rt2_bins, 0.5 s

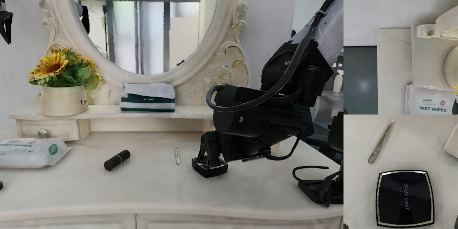R 63 -142 54, 69 33 -64, 41 -91 -3, 90. L 273 445 297, 44 0 -90, 1 -100 0, 92. Camera -414 -22 269, 97 -3 -25, -3 -100 1

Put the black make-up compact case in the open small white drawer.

0 143 135 113 129 127 129 1 128 128 128 128 128 128 0
